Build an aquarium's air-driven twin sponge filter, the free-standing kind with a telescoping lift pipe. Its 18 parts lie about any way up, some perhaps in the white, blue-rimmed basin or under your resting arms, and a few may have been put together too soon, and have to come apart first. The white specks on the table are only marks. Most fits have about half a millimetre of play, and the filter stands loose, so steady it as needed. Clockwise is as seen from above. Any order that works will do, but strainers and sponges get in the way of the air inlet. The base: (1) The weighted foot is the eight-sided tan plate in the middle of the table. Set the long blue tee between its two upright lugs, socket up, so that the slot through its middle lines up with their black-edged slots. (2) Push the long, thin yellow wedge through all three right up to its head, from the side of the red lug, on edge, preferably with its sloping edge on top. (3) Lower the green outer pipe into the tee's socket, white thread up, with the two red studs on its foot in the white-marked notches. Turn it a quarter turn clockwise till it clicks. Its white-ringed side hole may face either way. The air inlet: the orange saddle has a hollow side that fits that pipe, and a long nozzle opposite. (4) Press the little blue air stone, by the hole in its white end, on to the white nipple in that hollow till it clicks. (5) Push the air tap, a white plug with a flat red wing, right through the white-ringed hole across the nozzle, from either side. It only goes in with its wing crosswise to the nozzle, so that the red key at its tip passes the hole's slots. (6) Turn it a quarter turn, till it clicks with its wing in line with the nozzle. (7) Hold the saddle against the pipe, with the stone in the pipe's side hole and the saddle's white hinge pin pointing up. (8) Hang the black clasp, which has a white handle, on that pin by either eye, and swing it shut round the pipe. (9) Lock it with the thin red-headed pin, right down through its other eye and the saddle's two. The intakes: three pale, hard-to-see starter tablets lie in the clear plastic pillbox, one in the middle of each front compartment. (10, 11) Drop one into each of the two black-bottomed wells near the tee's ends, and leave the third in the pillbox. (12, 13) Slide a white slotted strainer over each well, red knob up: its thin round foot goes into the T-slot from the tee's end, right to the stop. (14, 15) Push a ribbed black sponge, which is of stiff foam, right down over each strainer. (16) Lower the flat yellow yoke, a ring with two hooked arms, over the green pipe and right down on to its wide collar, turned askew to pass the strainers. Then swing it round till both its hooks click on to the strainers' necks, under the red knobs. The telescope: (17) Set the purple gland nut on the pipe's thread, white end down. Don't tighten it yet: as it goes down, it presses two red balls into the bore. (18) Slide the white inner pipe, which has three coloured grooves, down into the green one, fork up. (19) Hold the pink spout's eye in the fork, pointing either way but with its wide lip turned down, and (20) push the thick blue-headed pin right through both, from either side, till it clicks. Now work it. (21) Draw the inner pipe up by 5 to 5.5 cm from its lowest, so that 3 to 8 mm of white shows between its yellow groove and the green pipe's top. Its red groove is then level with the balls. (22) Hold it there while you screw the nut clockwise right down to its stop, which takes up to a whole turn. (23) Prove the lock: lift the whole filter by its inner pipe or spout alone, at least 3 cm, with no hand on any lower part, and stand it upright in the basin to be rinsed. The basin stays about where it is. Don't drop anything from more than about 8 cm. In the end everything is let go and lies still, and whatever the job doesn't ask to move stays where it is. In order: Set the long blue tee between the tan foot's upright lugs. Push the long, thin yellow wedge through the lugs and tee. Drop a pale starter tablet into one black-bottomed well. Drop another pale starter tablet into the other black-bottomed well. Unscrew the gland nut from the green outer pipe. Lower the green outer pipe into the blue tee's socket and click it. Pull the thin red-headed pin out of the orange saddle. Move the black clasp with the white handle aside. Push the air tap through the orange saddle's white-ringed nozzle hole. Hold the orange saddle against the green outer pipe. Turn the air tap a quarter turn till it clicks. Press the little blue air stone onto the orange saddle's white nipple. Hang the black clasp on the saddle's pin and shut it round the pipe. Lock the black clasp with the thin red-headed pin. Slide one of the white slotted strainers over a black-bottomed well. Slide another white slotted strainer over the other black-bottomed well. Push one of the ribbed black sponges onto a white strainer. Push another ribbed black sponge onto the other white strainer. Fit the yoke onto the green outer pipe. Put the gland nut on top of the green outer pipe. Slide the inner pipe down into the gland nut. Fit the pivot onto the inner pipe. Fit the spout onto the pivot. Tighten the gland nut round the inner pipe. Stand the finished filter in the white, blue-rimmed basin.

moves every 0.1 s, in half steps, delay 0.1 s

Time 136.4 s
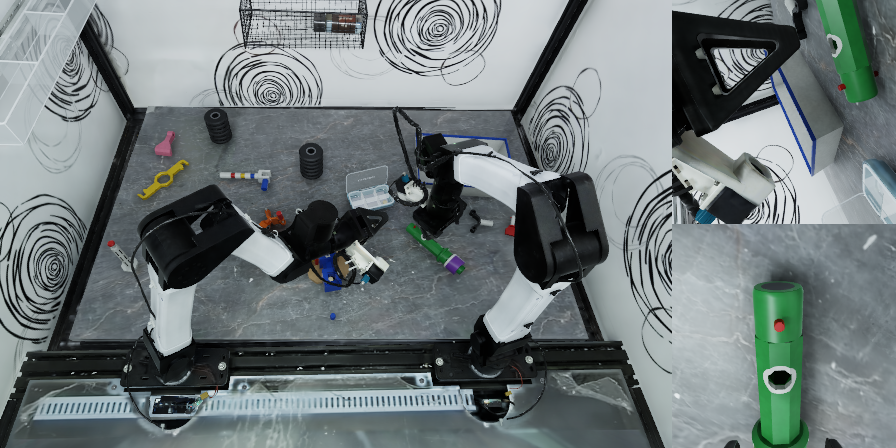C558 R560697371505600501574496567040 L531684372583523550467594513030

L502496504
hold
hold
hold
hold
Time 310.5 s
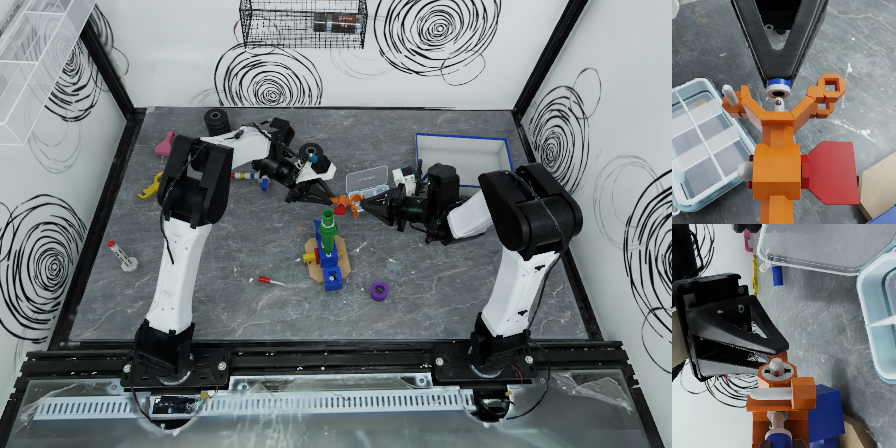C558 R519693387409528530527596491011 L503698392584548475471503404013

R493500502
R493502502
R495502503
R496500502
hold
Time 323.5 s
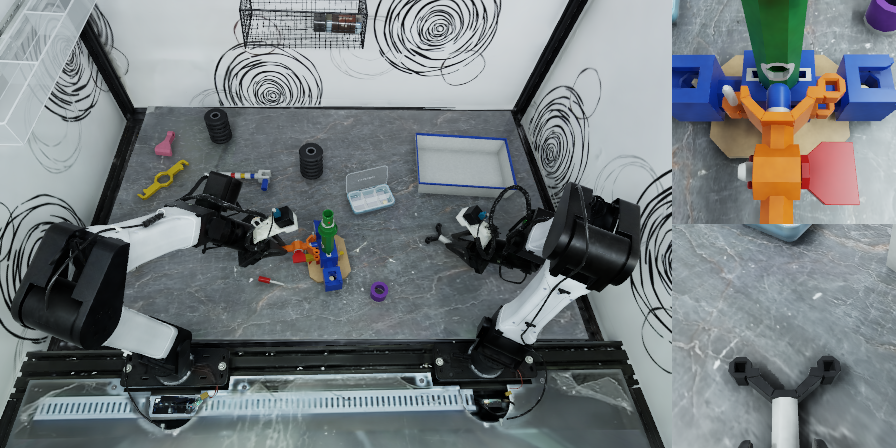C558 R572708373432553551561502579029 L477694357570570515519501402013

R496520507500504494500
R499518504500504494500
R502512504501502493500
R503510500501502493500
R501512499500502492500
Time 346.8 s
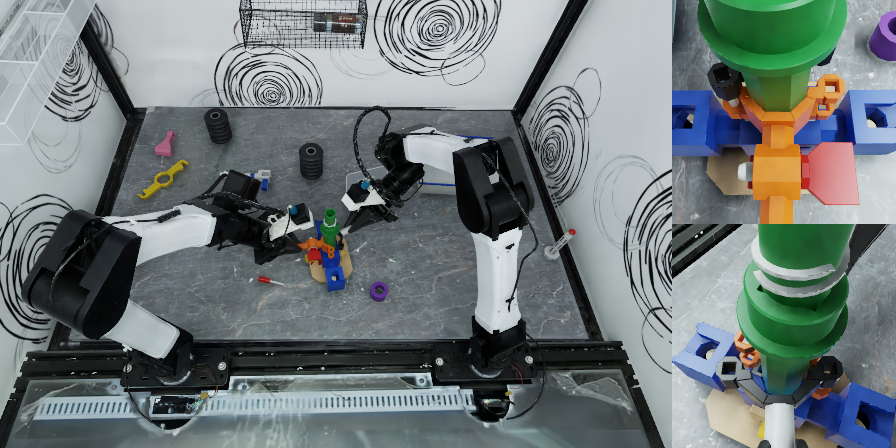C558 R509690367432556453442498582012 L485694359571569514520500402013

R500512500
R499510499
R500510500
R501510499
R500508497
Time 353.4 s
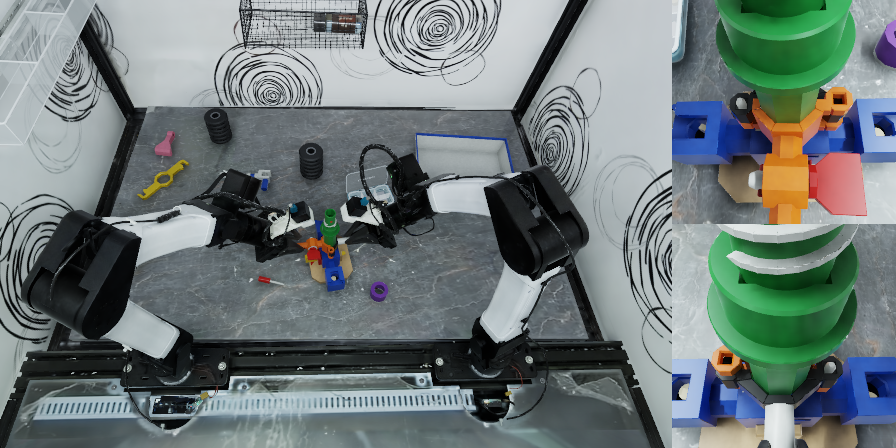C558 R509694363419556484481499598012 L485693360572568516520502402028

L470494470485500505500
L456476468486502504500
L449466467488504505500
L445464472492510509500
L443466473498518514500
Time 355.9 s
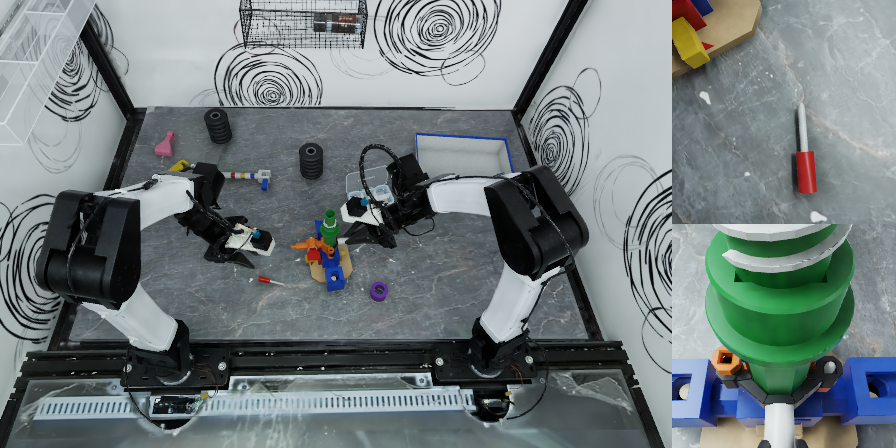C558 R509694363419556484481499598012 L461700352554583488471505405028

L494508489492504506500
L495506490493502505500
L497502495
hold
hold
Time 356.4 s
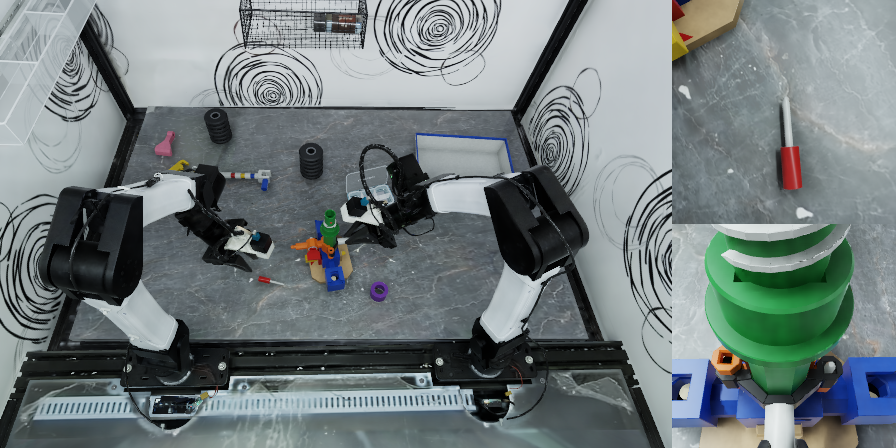C558 R509694363419556484481499598012 L459701350551584484469501405028

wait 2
L508512497
L512522492500496500500
L516536488500492500500
L518544483499488499500
L518540489501486499500
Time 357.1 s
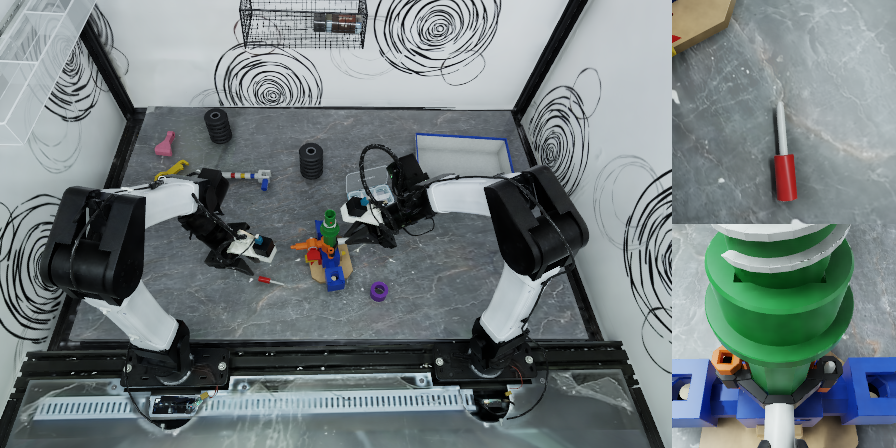C558 R509694363419556484481499598012 L461705348551585484470500405028

L515528498503488497500
L516522503504490498500
L514520505503492497500
L514522499503494497500
L511520497500494497500
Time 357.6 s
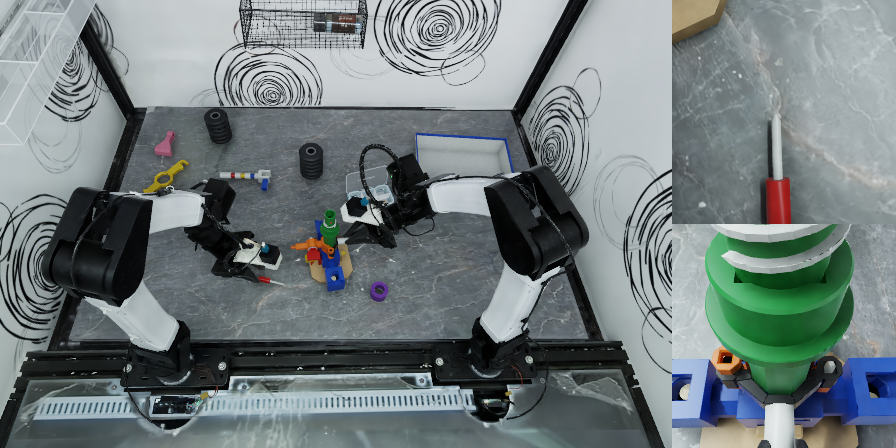C558 R509694363419556484481499598012 L463709347551585487474501403028

L511518497
L513518498
L511518497
L510514495
L508510497
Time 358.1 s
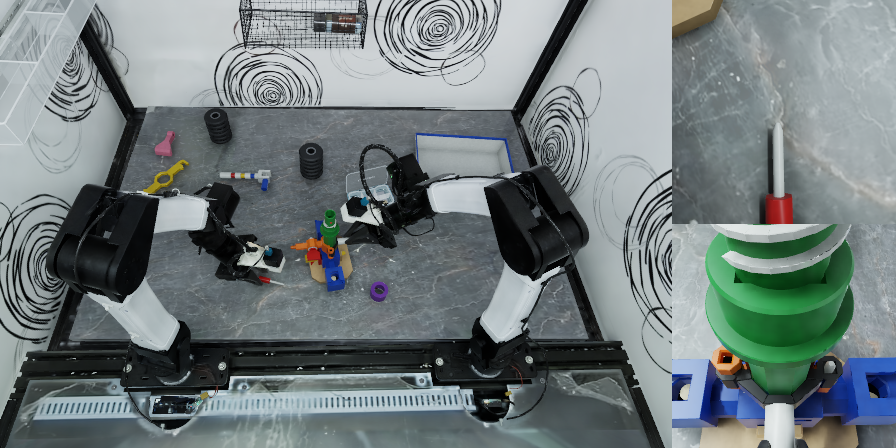C558 R509694363419556484481499598012 L464712347551585487475500403028

L505506497
L505506494
L504506493
L504506493
L504504496
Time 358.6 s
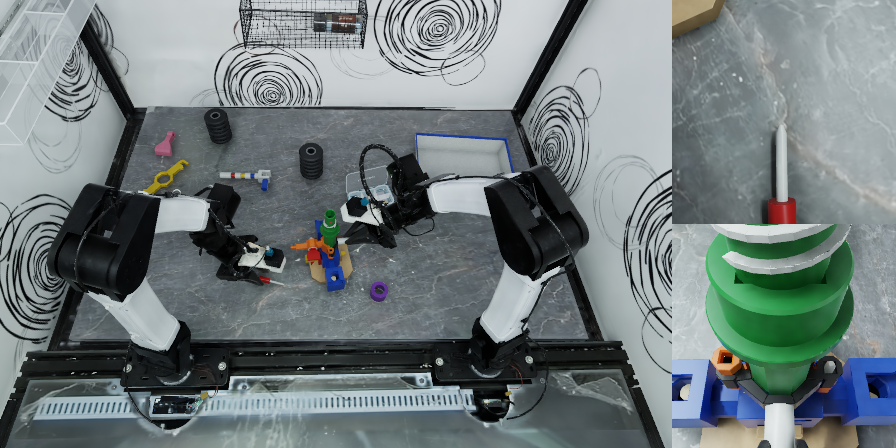C558 R509694363419556484481499598012 L464712347551585488476501403028

L504502498
L506500500
L504500498
hold
hold
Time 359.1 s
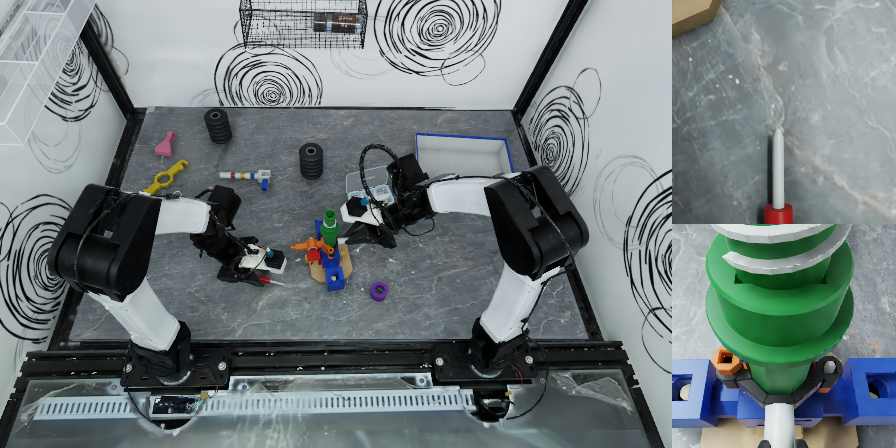C558 R509694363419556484481499598012 L465713347552584488476501403028

hold
L499500499500500500472
L499500499500500500472
L499500499500500500489
L499500501501500501490
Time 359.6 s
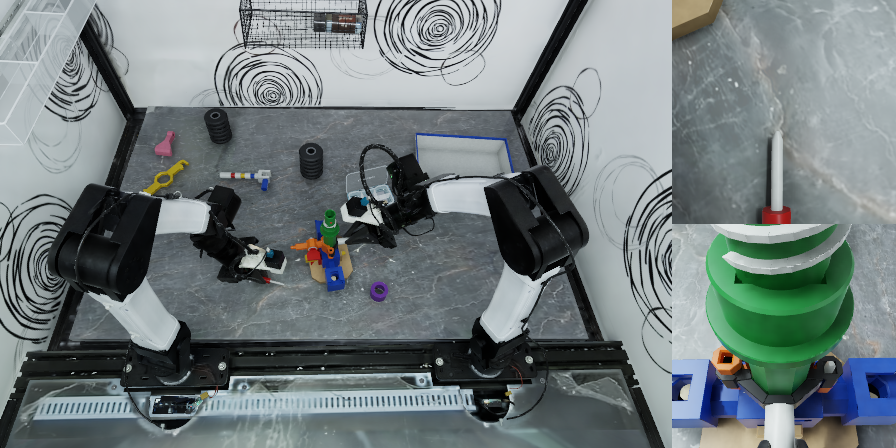C558 R509694363419556484481499598012 L465713347553584488476501403011

L499498501501500501490
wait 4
L494482492497500503490
L491464484492500506490
L492442485497506516490
L494426495501514525490
L501428501509522535490
L501438501512524543490
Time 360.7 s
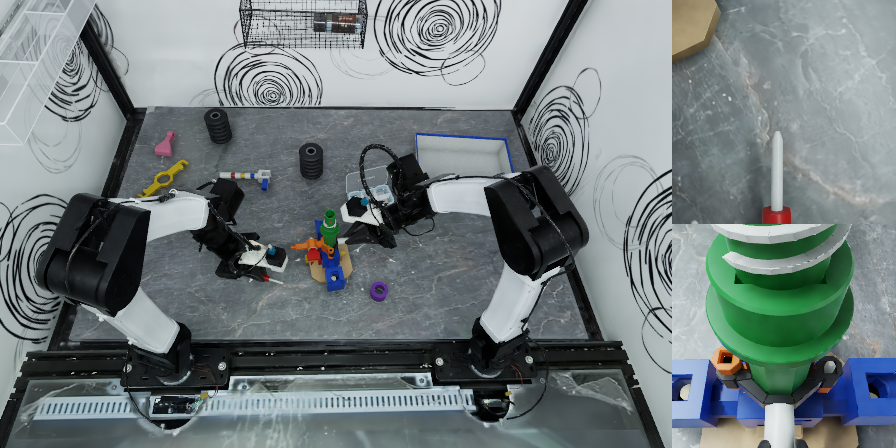C558 R509694363419556484481499598012 L466703346546588486470500405011

L504452496514526547490
L504456496515526549490
L506456503520524547490
L507456507522524547490
L509460508525522547490
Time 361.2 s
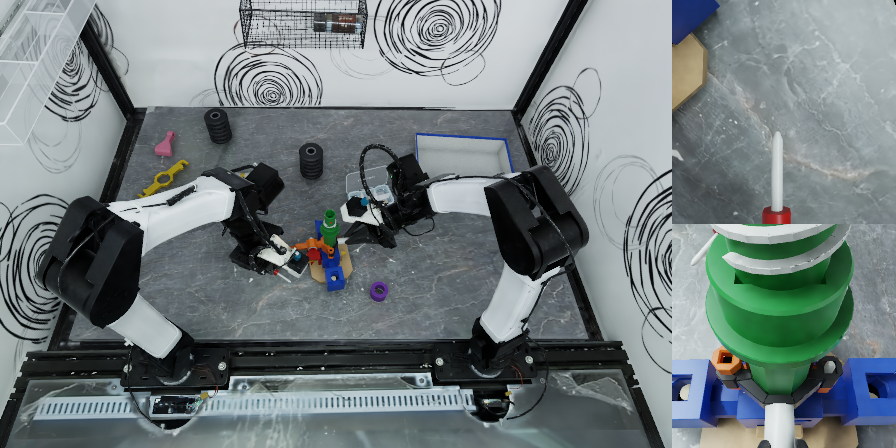C558 R509694363419556484481499598012 L472695344523597488452501413011

L509464508525522547490
L509470511525522547490
L509468514528522547490
L512468516531524544490
L515466516535524542490
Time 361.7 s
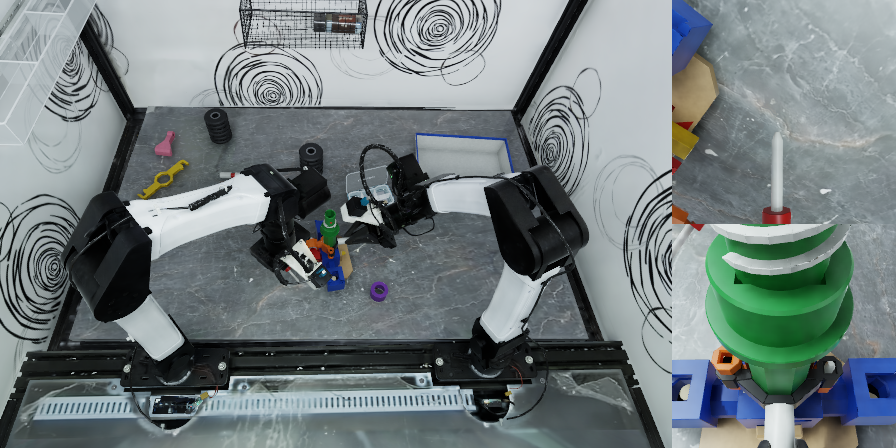C558 R509694363419556484481499598012 L479688344499600502435500424011

L517466518538524539490
L518466519539526538490
L518466522540526536490
L521466524542526535490
L525466526543526533490
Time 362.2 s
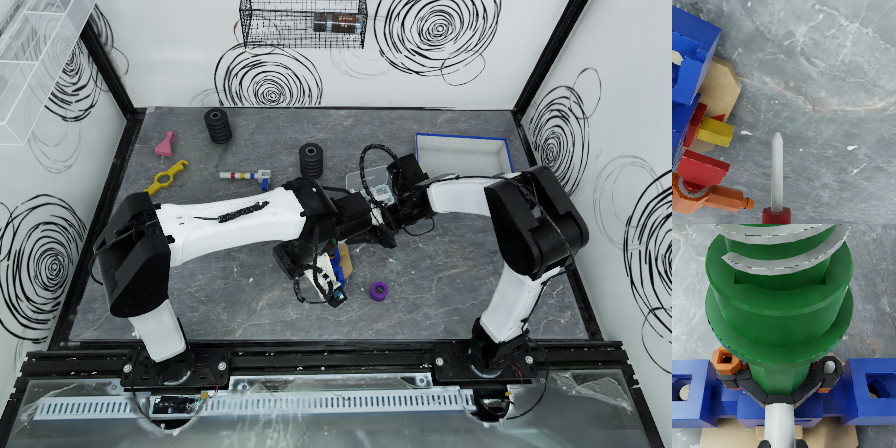C558 R509694363419556484481499598012 L486683343481595525420500440011

L527464527546526530490
L528464525547526529490
L530464527551526527490
L533464529551526524490
L536464529554528521490
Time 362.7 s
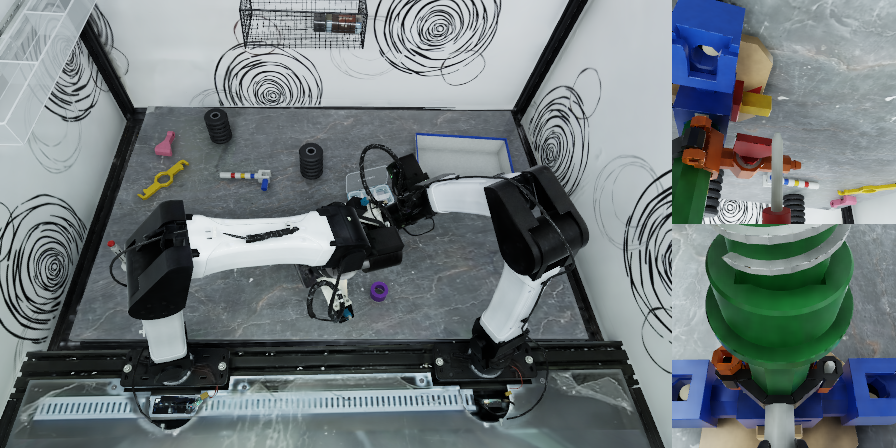C558 R509694363419556484481499598012 L493680344475584548411500455011

L539464532555528517490
L543464533557528514490
L544472534556528513490
L543480533556530513490
L531490531552528514490
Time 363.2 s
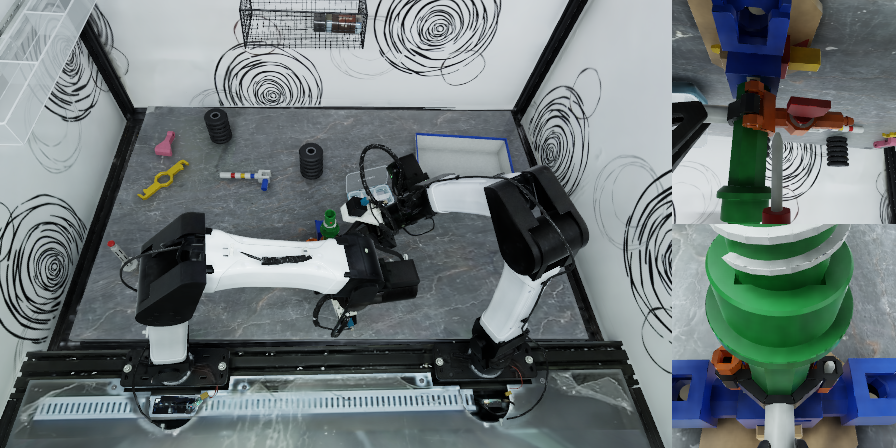C558 R509694363419556484481499598012 L501676346481564574404503473011

L524496530547528513490
L516494533536518511490
L509486535526512507490
L509474535520506502490
L504476528517504502490
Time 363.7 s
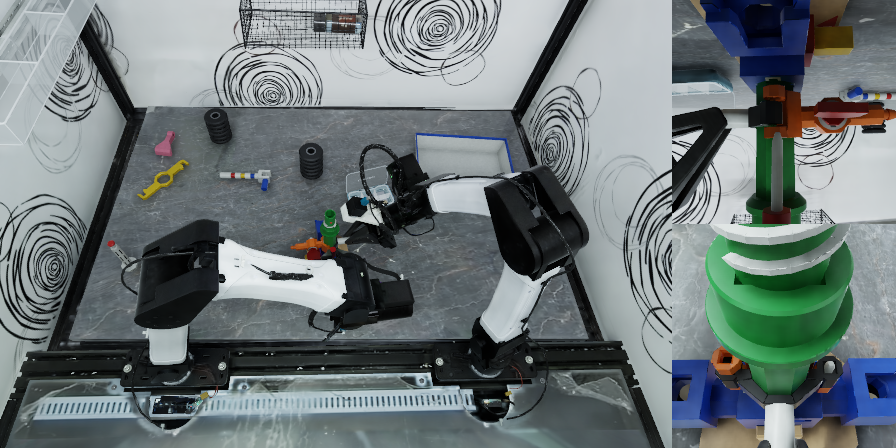C558 R509694363419556484481499598012 L503680349487553584401499486011

L499474531516500501490
L497474530513500501490
L495474533513500501490
L493474529513500501490
L496472523514500499490
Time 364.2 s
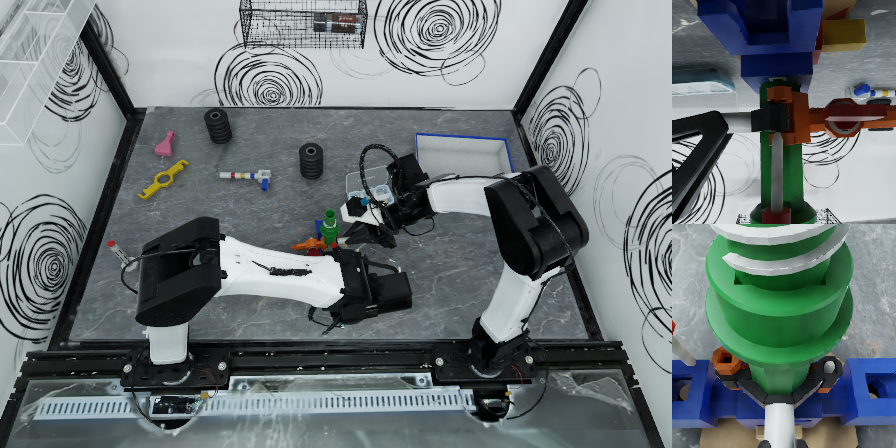C558 R509694363419556484481499598012 L503681352487552584401497486011

L498470517514500499490
L498470514513498498490
L495470514514498499490
L495470514514498499490
L496472513511498499490
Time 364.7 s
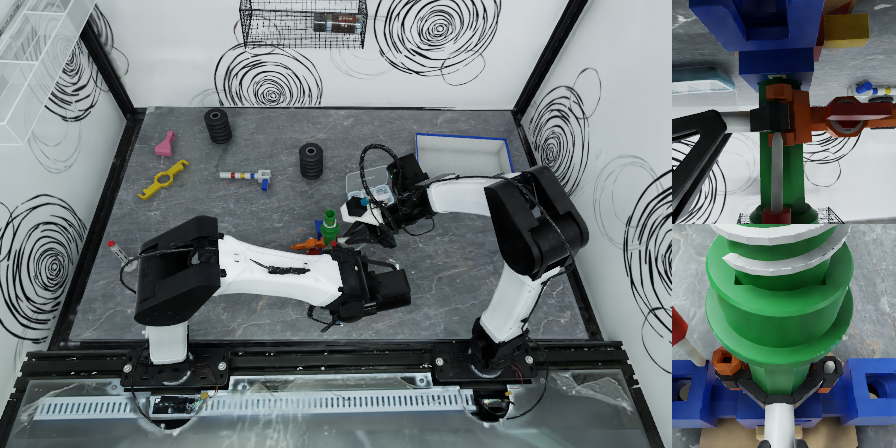C558 R509694363419556484481499598012 L503680353487551585401497487011

L496480510508498500490
L500490506
L501494501
L503498500
hold
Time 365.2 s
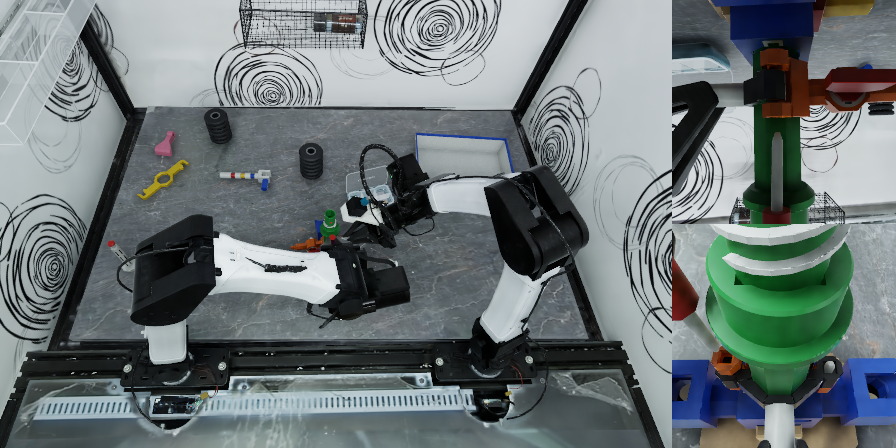C558 R509694363419556484481499598012 L502677354487547587401498486011

hold
L501502501500500497490
L499506501501500496490
L497508500503500494490
L493512502504500493490
L493510502503500494490
L496508502
L499504501
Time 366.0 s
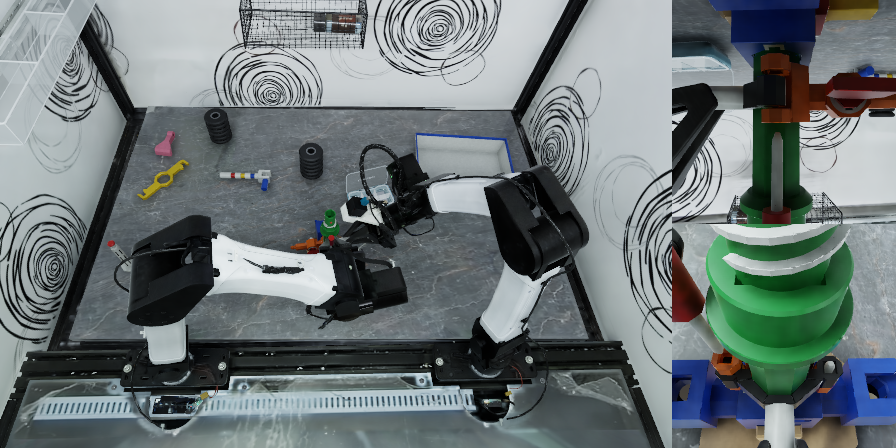C558 R509694363419556484481499598012 L502678354488546588401501486011

L497504500
L494504500
L494504500
L494504500
L497504500
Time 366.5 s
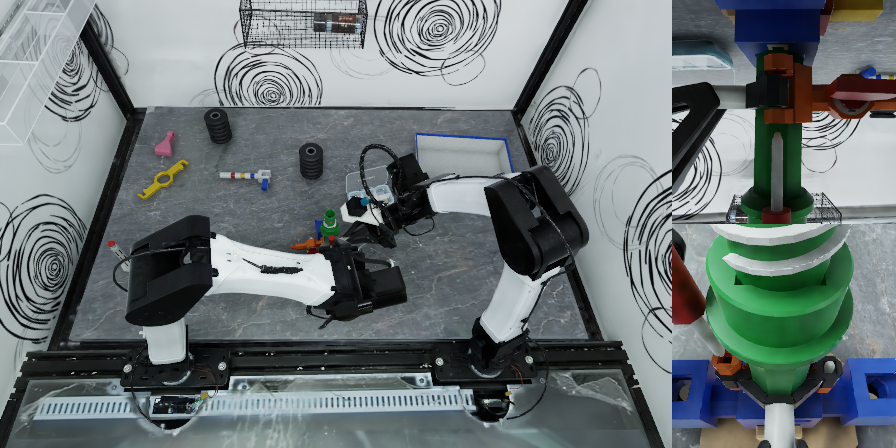C558 R509694363419556484481499598012 L502678355488546588401502486011

hold
hold
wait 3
L500504500
L500506500
L501508501
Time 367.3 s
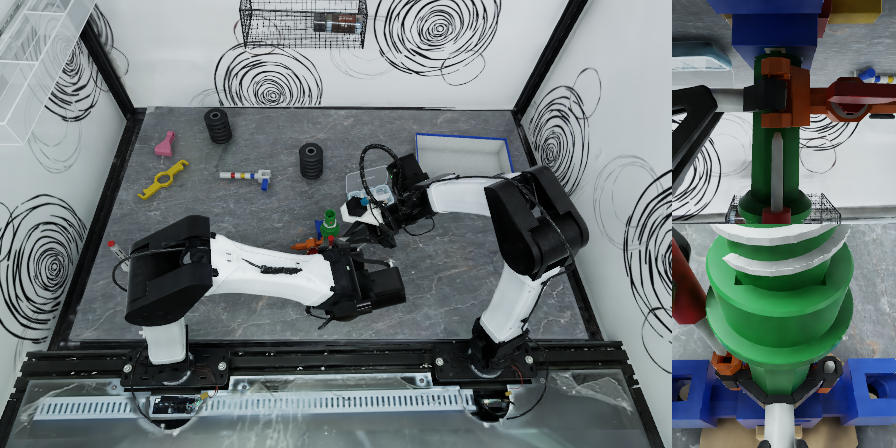C558 R509694363419556484481499598012 L501679355488546588401502486011

L501510501
L501510501497500500490
L501512501
L501514501
L503514500
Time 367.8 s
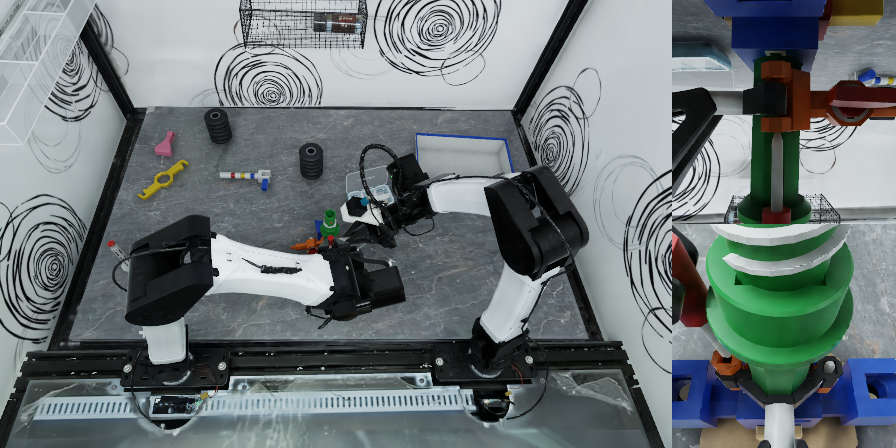C558 R509694363419556484481499598012 L501679355488546588401503486011

L501514499
L501512499
L501512499
L501510499
L501510499
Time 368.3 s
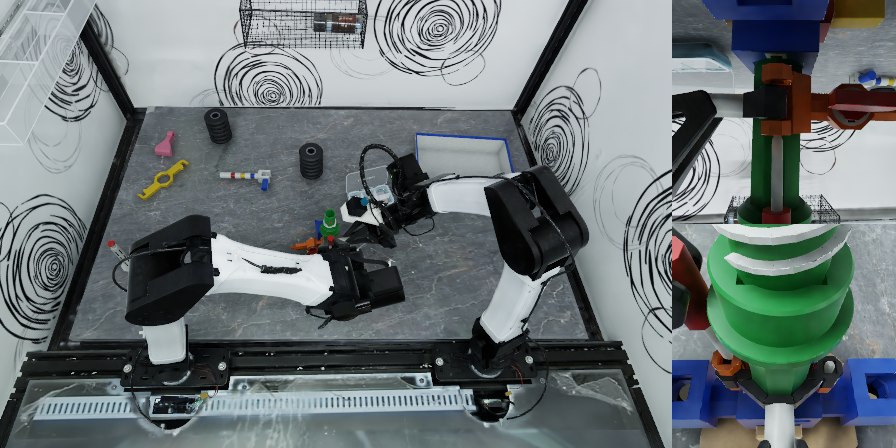C558 R509694363419556484481499598012 L501679355489546588401503486011

L501510499
L501510499
L501510499
L501510499
L501510499
L501510499
L501506499
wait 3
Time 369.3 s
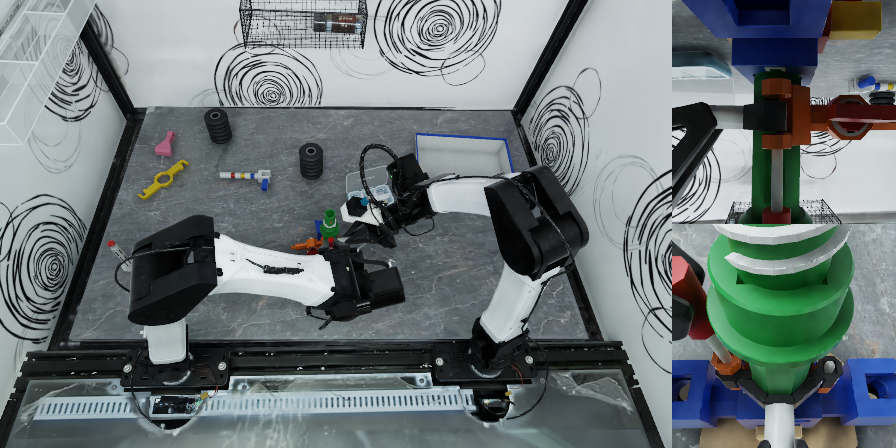C558 R509694363419556484481499598012 L502681355488547588401502486011

hold
L503498500
L504498501
L506500503
L506502503
L506504503499500499490
L504506504
L504506504496500499490
L503508503
L502510504493500499490
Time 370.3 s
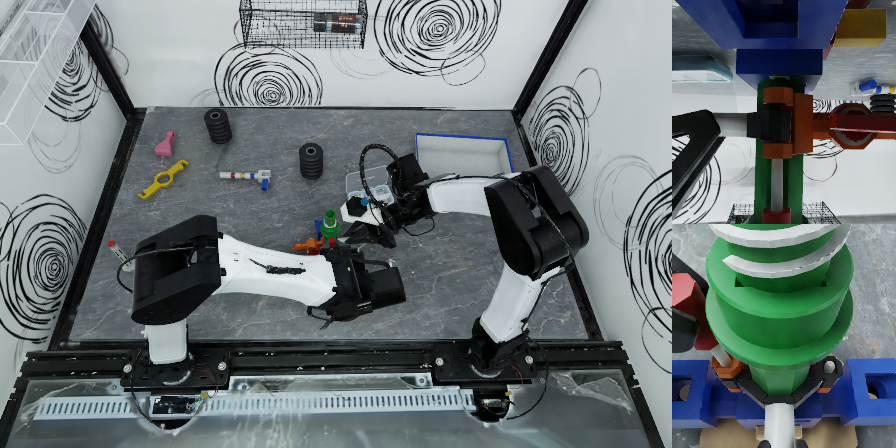C558 R509694363419556484481499598012 L502682355489548587401502486011

L501510501493500499490
L500510503493500499490
L500510503
L500514500494502500490
L497518497493502502490
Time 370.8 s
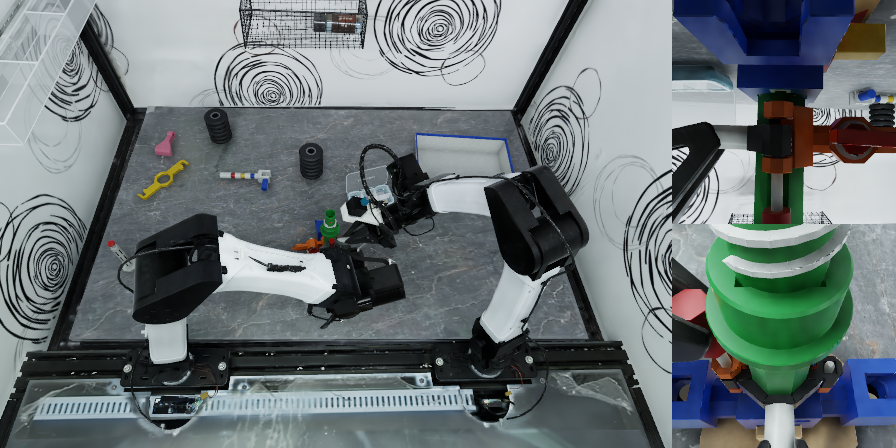C558 R509694363419556484481499598012 L502683355489550586401503485011

L497518497493502502490
L497514497493500502490
L497512497495500503490
L497506497497500503490
L500498500500500500490
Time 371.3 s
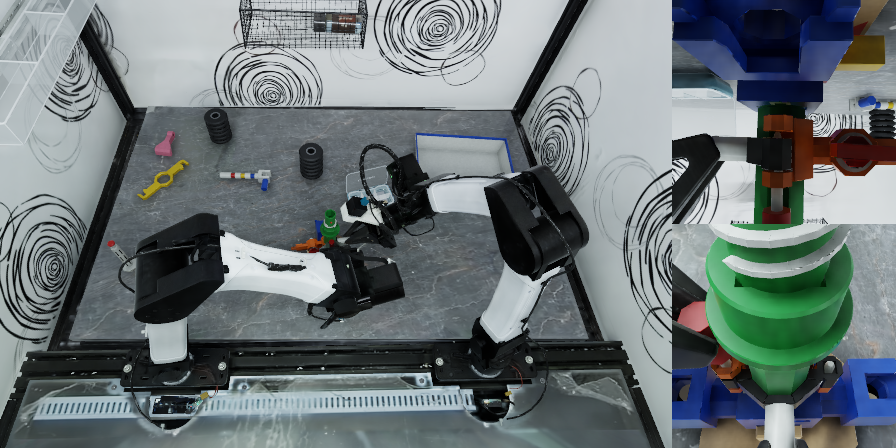C558 R509694363419556484481499598012 L502685356489552585401502485011

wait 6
L500502500
L500506500
L501512501499500499490
L501516501
L500522500494500500490
L498528496493500502490
L498526496493500502490
L498520496
L498516496
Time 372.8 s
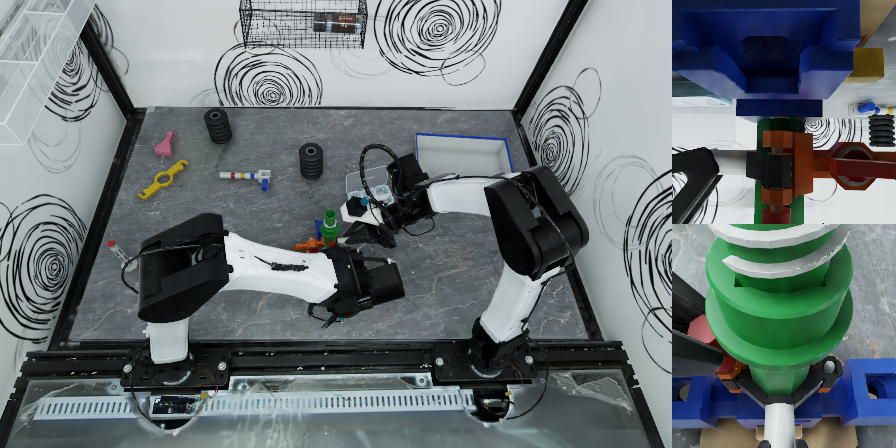C558 R509694363419556484481499598012 L502687356488553584401502485011

L500510497497500500490
L501506499500500497490
L501506499
L501506499
L499506499
L499506499
L499506499
L499506499
L499504499
hold
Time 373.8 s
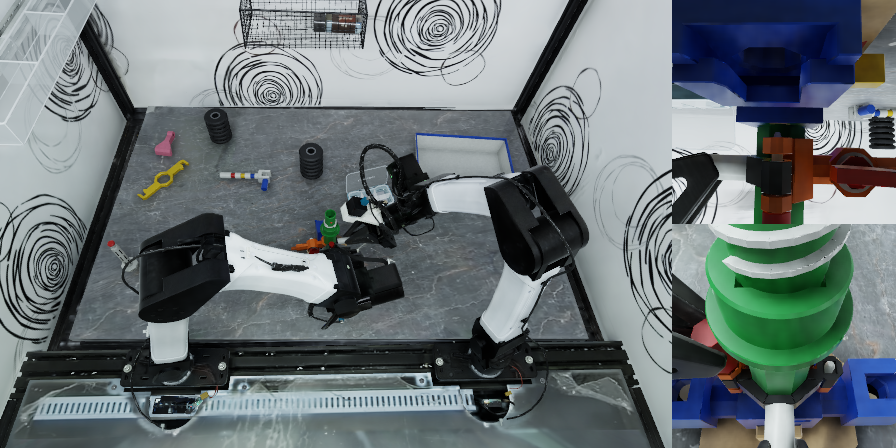C558 R509694363419556484481499598012 L502687356489553584401503485011

hold
hold
R500500500500500500516 L500502500499500501514
R500500500500500500516 L499502499499500501512
R500500500500500500514 L500500497499500501510
L500498500
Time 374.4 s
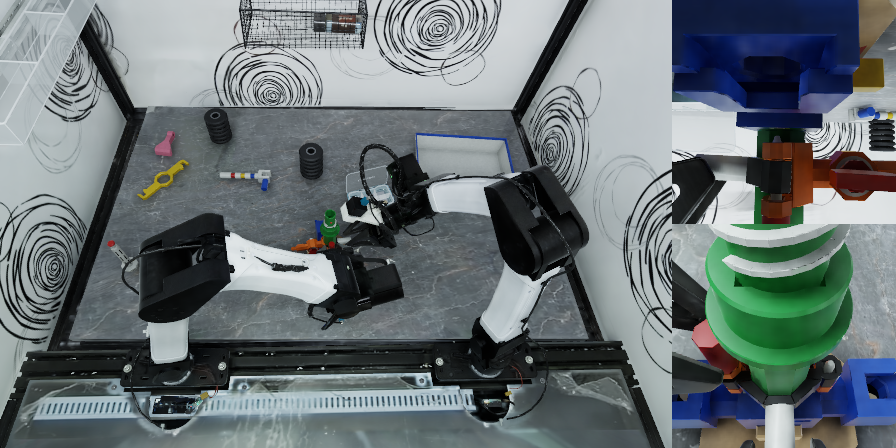C558 R509694363419556484481499598027 L502688356489554583401503485022

L501496501
L501496501
R515494495494500497500 L496488486500502506500
R532486488490500496500 L493482469499502510500
R552470493490500496500 L494466449501502511500
R565454499493500499500 L501450436500502508500
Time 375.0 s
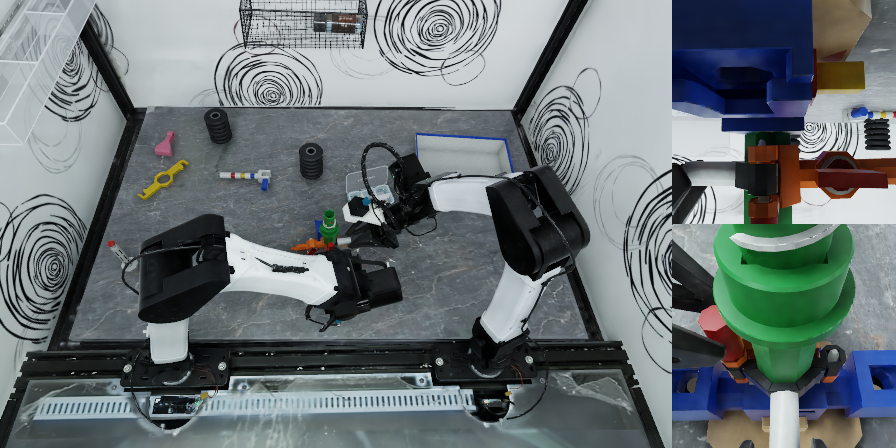C558 R512693363420557484482502598028 L501687352487555583401498486022

R574462502499504486500 L508454440498486496500
R579478499503510470500 L509468451495472488500
R589494491502516456500 L502486467493460481500
R597504493500520449500 L493500472492456476500
R576510493499516459500 L483502480495466485500
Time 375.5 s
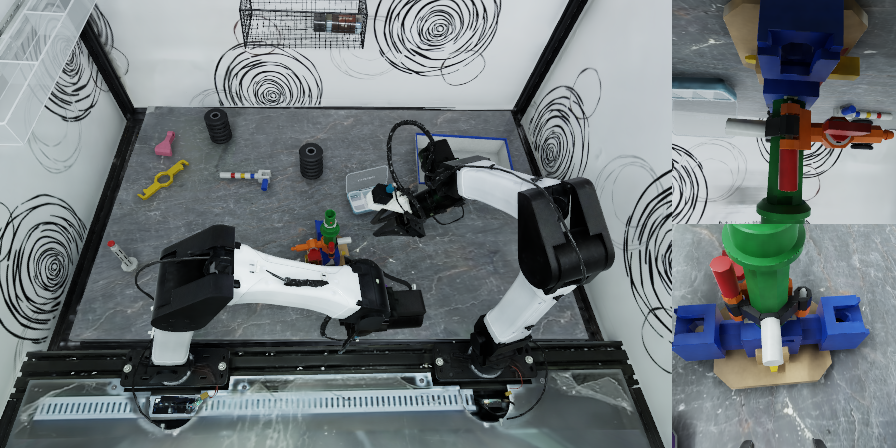C558 R527686366427568494490499599028 L505681344482558579404508472022

R580514494495516458500 L479500481493468483500
R586516494495518455500 L479500484495466482500
R576512493495514461500 L484502485495470485500
R585508495496516459500 L484502488496468483500
R590506495495516458500 L478502486496464480500
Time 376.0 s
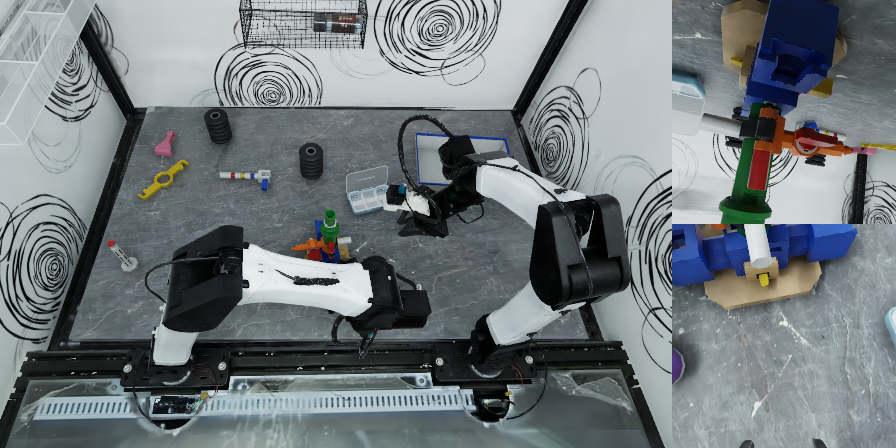C558 R540687367443582501501499600028 L503681341475563574413519454022

R582508496495516463500 L481502488496470483500
R588506495495516461505 L477500490498468482500
R592508494493516456505 L474500493496464480500
R583506494494514462500 L476498494498468482500
R589504494494514459500 L473496494498466482505
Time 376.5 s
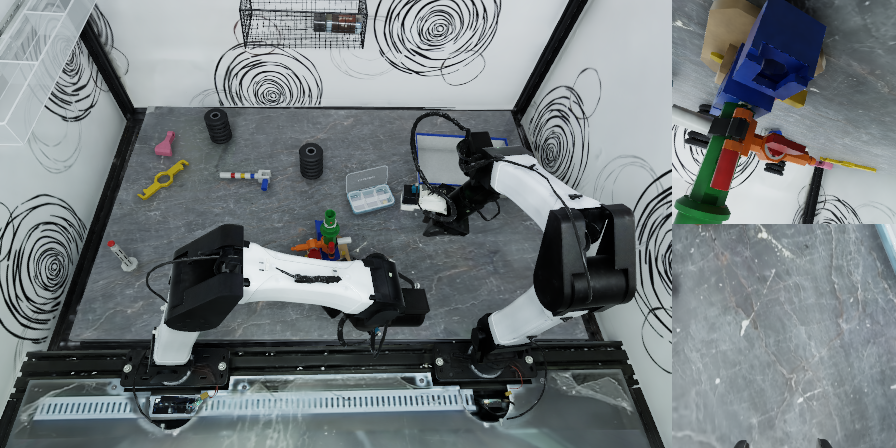C558 R555688368462592506513499599032 L499682339469568567427528438022

R595504493492514458500 L468494493497464479505
R586502494492512461500 L470492495499468480500
R592502494491512459500 L464490495500466479500
R597506490488514457500 L460488494500464479500
R590506489487512461500 L461486492500468479500
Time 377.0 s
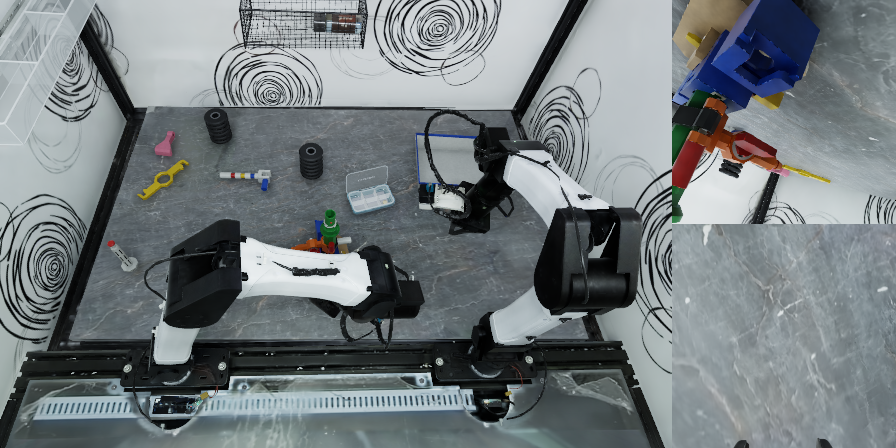C558 R571687369483598508522496598032 L495683339465572560444535425026

R594508491484512458500 L460486494500466479500
R597512490482512457500 L457488494500466479500
R593512489482512460500 L460490497500468482500
R597512488479512460500 L457490497502466480500
R600508487478512459500 L457492497503464479500
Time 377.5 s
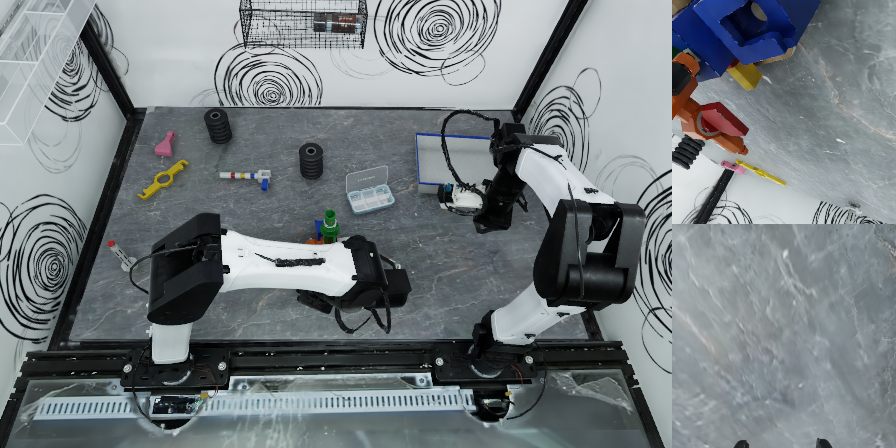C558 R585687370503600505529494595032 L489683339463576554463541417026

R593508489479512460500 L461492495502468480500
R597510488477512460500 L460490497503466479500
R600508487477512460500 L460492497504464477500
R591508488477510466500 L463494496505468480500
R593508486475510465500 L463494499506466478500
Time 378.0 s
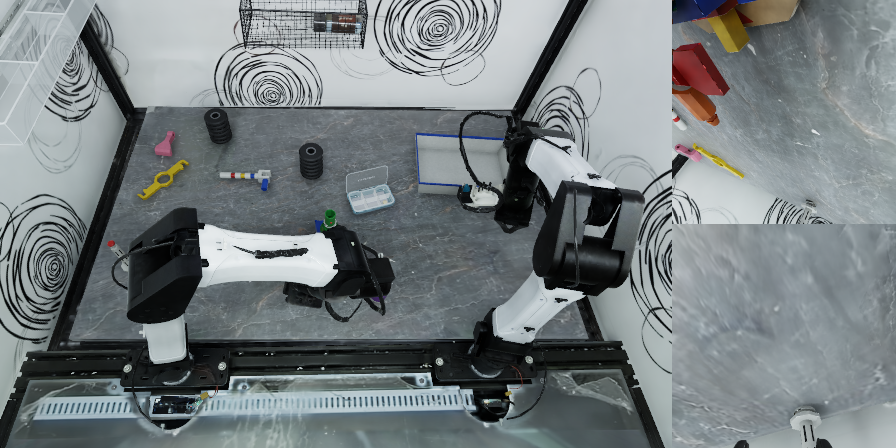C558 R604689371524597495539495592032 L480683338460579546487545412026

R590506487475508465500 L466496499506468478500
R589506488474508466500 L466496499506468478500
R566506487477506474500 L477494498505476483500
R557504487479504478500 L482494500503480484505
R550502486480502480500 L483496501504482487505
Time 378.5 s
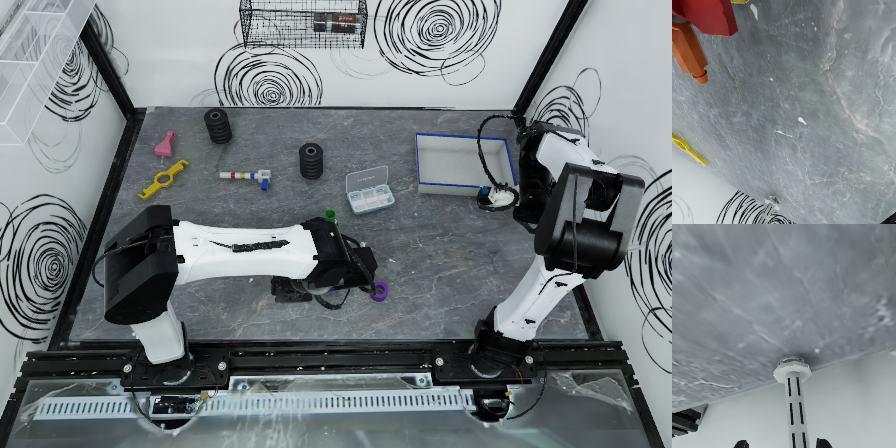C558 R616689372538592487544495590032 L475683338460582542507548413029

R549504487481502483500 L480496501502484489500
R545506486481502483500 L484494499502486489500
R539506487481502485500 L487494499504488490500
R533506487482502487500 L487494499504490490500
R533504487482500487500 L489496501502490491500
